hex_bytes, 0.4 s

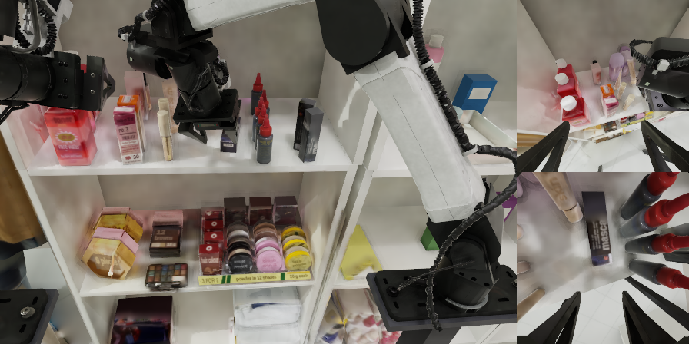R -53 361 574, 23 92 31, 97 -19 -17, 56. L -249 229 496, 13 44 89, 99 0 -15, 94. Camera 420, 3 61 79, 100 -5 0

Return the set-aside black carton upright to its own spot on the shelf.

88575485678A6E579C66B800800800800800800000
